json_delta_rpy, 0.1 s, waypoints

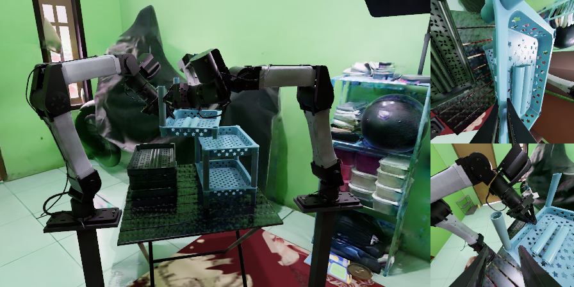R 20 112 362, 71 66 -23, 63 -75 -21, 50. L 182 124 276, 8 -64 -76, -14 -76 63, 12. Camera -832 102 504, 94 -13 -31, -13 -99 0

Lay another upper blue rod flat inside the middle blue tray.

{"right": {"position": {"x": 10.8, "y": 11.7, "z": -2.9}, "rotation": {"roll": -1.3, "pitch": -8.0, "yaw": -0.3}}, "left": {"position": {"x": -0.4, "y": -0.1, "z": 0.6}, "rotation": {"roll": -0.1, "pitch": -0.2, "yaw": -0.2}, "grip": 0.00}}
